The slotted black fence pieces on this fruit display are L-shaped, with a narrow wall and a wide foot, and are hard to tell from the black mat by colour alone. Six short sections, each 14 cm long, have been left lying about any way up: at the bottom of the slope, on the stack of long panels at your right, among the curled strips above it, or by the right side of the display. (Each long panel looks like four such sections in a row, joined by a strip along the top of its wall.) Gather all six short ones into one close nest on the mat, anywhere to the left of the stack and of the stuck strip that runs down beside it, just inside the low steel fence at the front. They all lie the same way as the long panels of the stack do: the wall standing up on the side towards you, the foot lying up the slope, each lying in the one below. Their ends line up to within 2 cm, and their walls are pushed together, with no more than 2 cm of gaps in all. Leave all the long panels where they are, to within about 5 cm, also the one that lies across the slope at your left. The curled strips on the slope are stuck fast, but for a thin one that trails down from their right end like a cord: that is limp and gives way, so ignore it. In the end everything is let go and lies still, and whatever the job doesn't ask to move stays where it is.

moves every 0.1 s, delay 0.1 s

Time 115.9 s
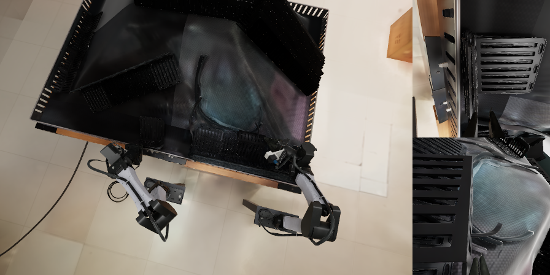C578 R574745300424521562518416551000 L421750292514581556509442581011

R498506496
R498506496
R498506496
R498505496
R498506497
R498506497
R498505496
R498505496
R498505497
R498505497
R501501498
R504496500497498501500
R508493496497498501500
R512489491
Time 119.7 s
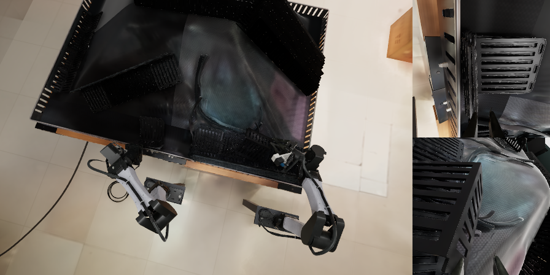C578 R581741297427524564519417553028 L421750292514581556509442581011

R495489503500494502500
R498487502501494502500
R500485500503495502500
R503484497504495502500
R507484495504495502500
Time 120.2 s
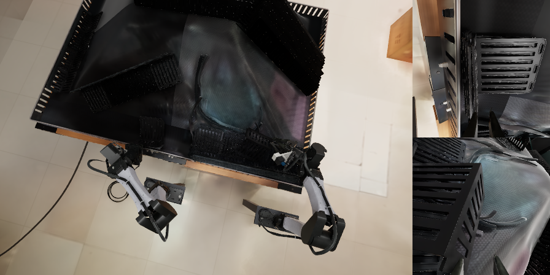C578 R582741296427527562519420557029 L421750292514581556509442581011

R505483496505495502500
R500482498507495502500
R497482499507495501500
R498484499506495502500
R498484500506496501500
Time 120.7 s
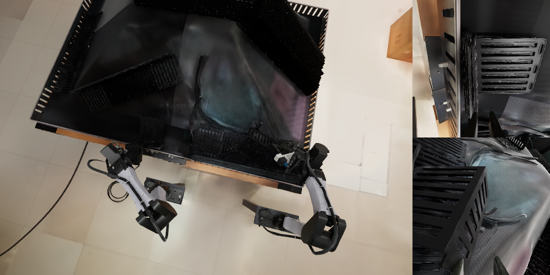C578 R583741295426527562519420558029 L421750292514581556509442581011

R498484500506496501500
R499485500505497501500
R500487501504498501500
R501489502504499500500
R503490504503501498500
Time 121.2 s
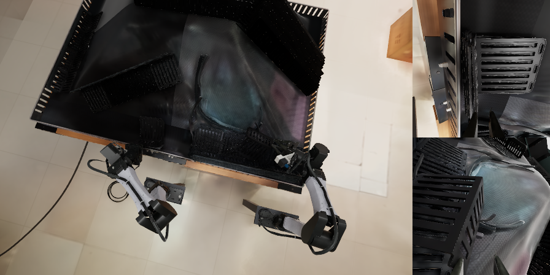C578 R581739294422523558519420557029 L421750292514581556509442581011

R504492505503502498500
R504493505503502498500
R503496504502502498500
R503499504
R502500503
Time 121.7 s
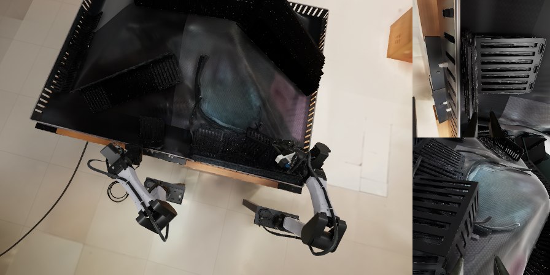C578 R582737295422522559518419555029 L421750292514581556509442581011

R502501502
R501501501
hold
hold
hold
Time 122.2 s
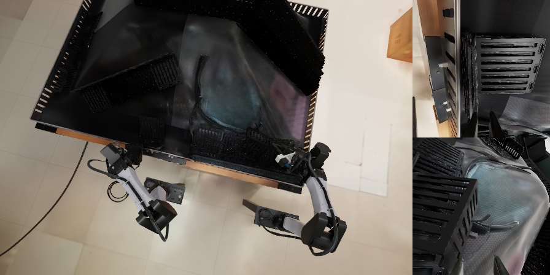C578 R582737295423523560518418555029 L421750292514581556509442581011

hold
R506499497
R512498495
R517497493501503502500
R517495492504504502500
R510503488503505505500
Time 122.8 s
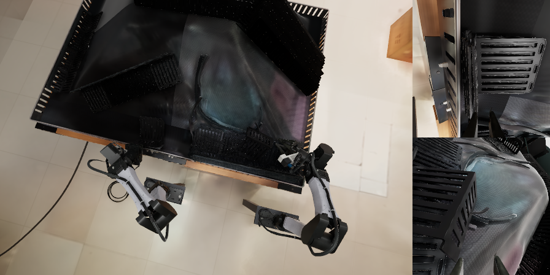C578 R587736295426523563519417553029 L421750292514581556509442581011

R503517483498506508500
R496527482494507512500
R493530484492508513500
R491531488489509513500
R489531492488509512500
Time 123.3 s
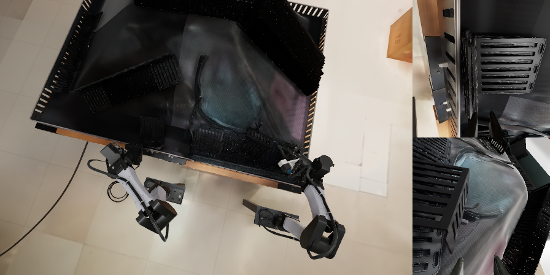C578 R588738291432511572527412539029 L421750292514581556509442581011

R491526495488506510500
R496524497488505508500
R499522498489503506500
R498521497491502504500
R497521496492501503500
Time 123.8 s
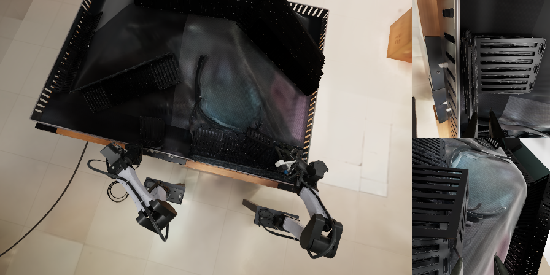C578 R587739291435509575534415540029 L421750292514581556509442581011

R497521496492501503500
R498516497494500503500
R499509498496500502500
R499504499
hold
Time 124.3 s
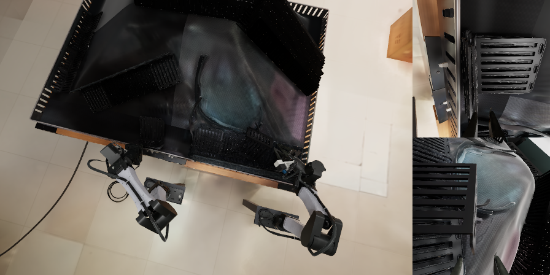C578 R586744290435513575537419545029 L421750292514581556509442581011

hold
R496504500501500500500
R493507501501500501500
R492508504
R492507506
R493503509
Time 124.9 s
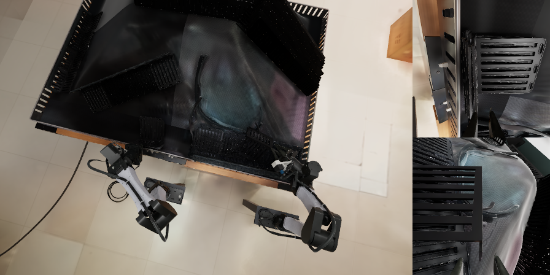C578 R583746291434512574537419545029 L421750292514581556509442581011

R494501510
R495499512
R495496514
R495493517503502500500
R494492518503501500500
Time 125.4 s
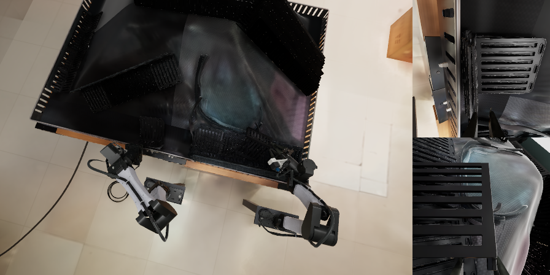C578 R579749293435513575538420547029 L421750292514581556509442581011

R498490514503501500500
R502488510503501500500
R503488508504501499470
R503488508504500499470
R500493502502498500491
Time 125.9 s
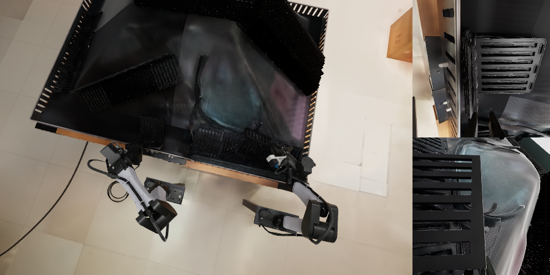C578 R579747297436512576539420545004 L421750292514581556509442581011

R499496501
R499496501
R500496502
R500496502
R500496502
R500496502
R501497502
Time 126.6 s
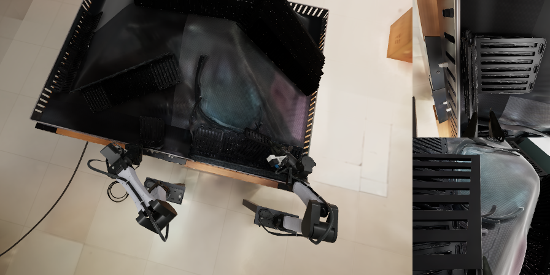C578 R579747297435511575538420546004 L421750292514581556509442581011

R501498502
R501498502
R501498502
R501498502
R501499501
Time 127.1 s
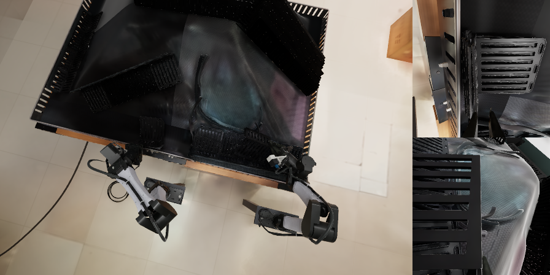C578 R579746297434511575538419545004 L421750292514581556509442581011

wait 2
R503490502
R504479503
R494466505499501502497
R485453506501500504497
R468456506489499518497 L501492498501502500529
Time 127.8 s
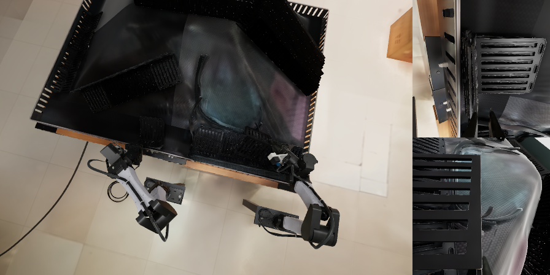C578 R578743298435514574539422548004 L421750292514581556509442581011

R454465505475498531497 L501485497502503499529
R450475503462498541497 L516471499507508497514
R452479503454498546497 L531461503512513495500
R457482504449498547497 L551460508518518492500
R459487504445497547497 L564462513522522489500
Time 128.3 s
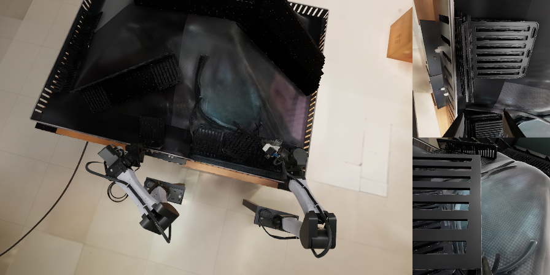C578 R557730300424509565559467574004 L428741290524576560510436576039

R460490504442496545497 L576466513525525485500
R460489504441495544497 L580471511525526481500
R459488503440495542497 L581476508524525477500
R458488502439494540497 L582478505522524475500
R456487502438493538497 L579481502517522475500
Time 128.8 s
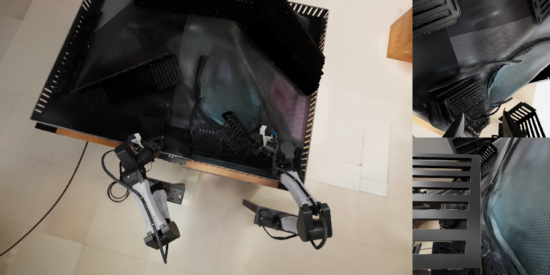C578 R540726302416508553549552570004 L458725298556540573524408532039

R455486502437492536497 L574486499510519475500
R455487502439492532497 L565495502503514478500
R454487501442492529497 L558502507499510481500
R456488500450492523497 L545509516496504486500
R458489500456493519497 L535517524494500490500
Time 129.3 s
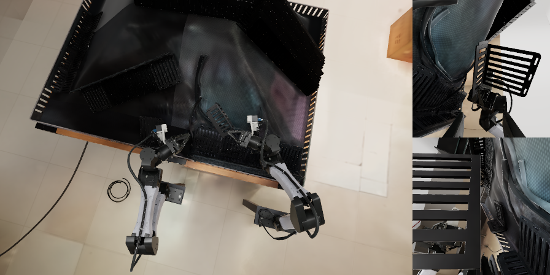C578 R521721304408506539514597518004 L487713298582504558505400499039

R473493500470496512497 L518519520493497494500
R487496500482498507497 L507519512492496498500
R497498501491500504497 L501512504495496499500
R498498502495501502497 L501510502497498500500
R499498501 L501510501497498500500
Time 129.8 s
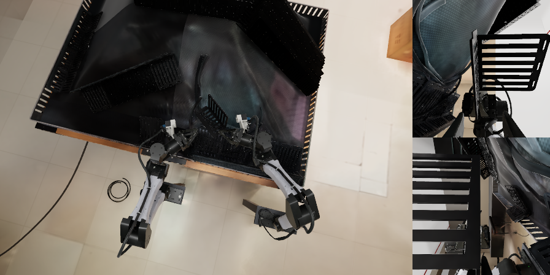C578 R515720303406506534504600493004 L492716303581503559500400505039

R499498501 L501510501
R499498501 L501509501
R499498501 L501506501
R499498500 L501503500
hold
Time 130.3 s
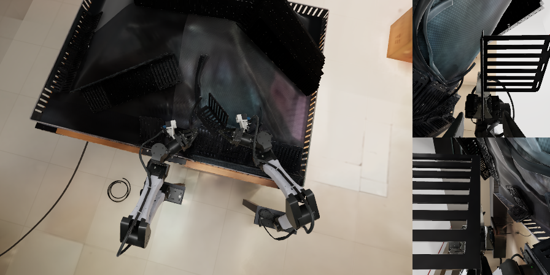C578 R515719304406505535503600491004 L492719303580505560500400507039

hold
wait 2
L506503505501502499500
L512506510501502498500
L516511514498503498500
L517511515497503497500
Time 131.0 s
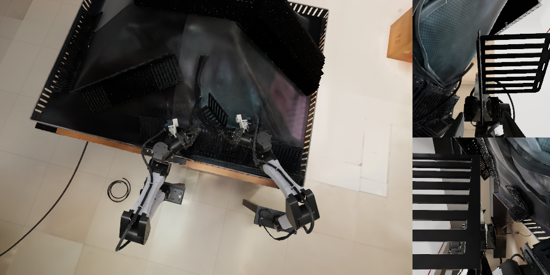C578 R515719304406506535503600491004 L495720306581502558499400505039

L517505515498502498500
L518500516
L518491516
L517483518503499498500
R497499495501497500497 L517481515503499498500
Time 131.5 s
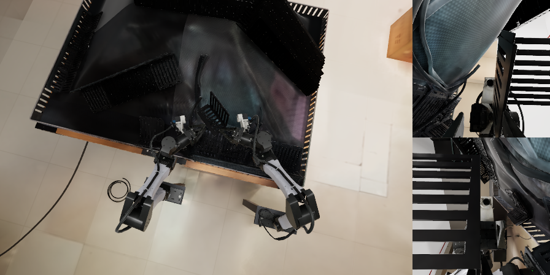C578 R516719306408506538503600491004 L501725310582504557499401510039

R494500492501495500497 L517479514503500498500
R491500488501493500497 L512479508504501498500
R489501485501492500497 L507480503504502498500
R488502484500491500497 L506481500504503499461
R488502484500491500497 L506481500504503499461
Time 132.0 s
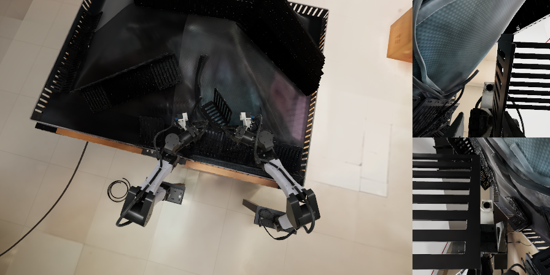C578 R518720309410507543503600491004 L504723314580503560497400509015

R489498484501491501497 L506488499503503499485
R489497484501491501497 L507493498501504500500
R489497484501491501497 L507494498501504500500
R489497484501492501497 L507494498501504500500
R489497484501492501497 L507494498501504500500
R489497484501492501497 L507494498501504500500
R490497484501492501497 L507494498501504500500
R489497484501491501497 L507494498501504500500
R489497484501491501497 L507494498501504500500
R489497484501492501497 L507494498501504500500
R489497484501491501497 L507494498501504500500
R489497484501491501497 L507494498501504500500
R489497484501492501497 L507494498501504500500
R489497484501492501497 L507494498501504500500
R489497484501491501497 L507494498501504500500
R490497484501491501497 L507494498501504500500
R489497484501492501497 L507494498501504500500
R489497484501492501497 L501494494501504500500
R489497484501491501497 L494494489501504500500
R490498484501492500497 L489495485501504500500
R491500486500492500497 L485497483501504500500
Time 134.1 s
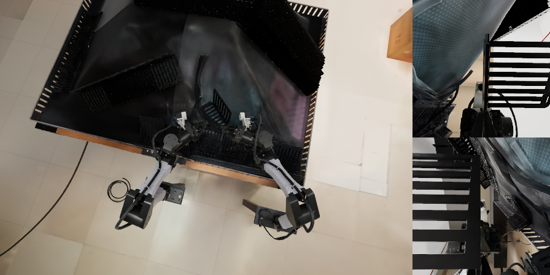C578 R517719308409505541502600492004 L502720313580501560496400507000

R494500490500494500497 L485498485501503500540
R498500494500497500497 L485498486500502500540
R501502498 L489494492502501500539
R503505500 L492487496504500499517
R506505505498504499497 L495489499504500499508
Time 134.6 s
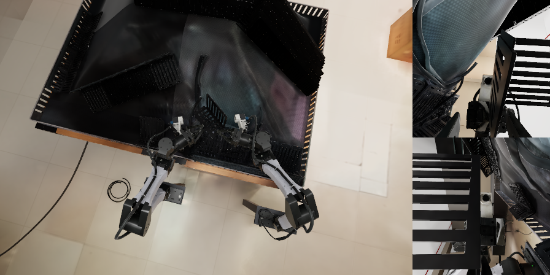C578 R510718299403505525503600493004 L499722307583503556497401510054

R518503521499512499497 L495492501503499499500
R520502526500514500497 L494492501503499500500
R517500524501513500497 L494493501
R511499519501512500497 L496493501
R506499514501509500497 L498496500
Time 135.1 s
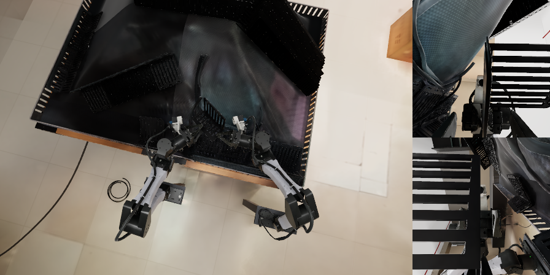C578 R513720300404505527503600492004 L498720308582502557497400508054

R504498511501507500497 L499497501
R503497508501505500497 L499497501
R502497505501503500497 L500498501
R502497502 L500497501
R501497501 L500497501
